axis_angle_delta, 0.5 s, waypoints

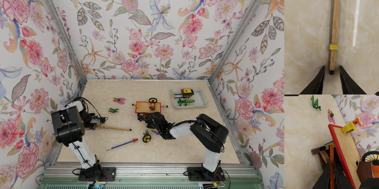R 345 22 62, 74 46 -48, 65 -36 66, 8. L 292 387 14, -1 -21 -98, -100 3 0, 35. Camera -137 60 876, 64 -1 -77, 0 -100 1

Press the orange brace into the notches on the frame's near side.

right position: 0.7 -0.1 0.0; rotation: -0.56 -0.16 0.81 1.6; gripper: 0.0
left position: 0.0 0.0 0.0; gripper: 3.4
